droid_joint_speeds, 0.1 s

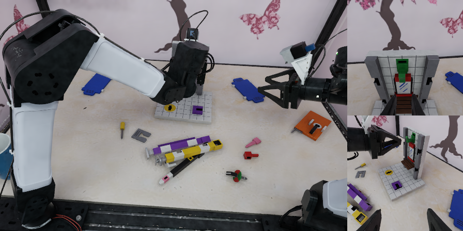R joints -15 74 42 -15 -64 -43, 318 -233 193, 52 79 -31, 83 -55 0, 59. L joints -50 111 68 27 -44 -10, 425 -21 191, 98 -8 -19, -8 -100 -2, 21. Camera -193 5 543, 72 2 -69, 5 -100 3

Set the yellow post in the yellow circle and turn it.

[0.00, 0.00, 0.00, 0.00, 0.00, 0.00, 0.37, -0.01, 0.00, 0.01, -0.01, -0.01, 0.00, 0.77]
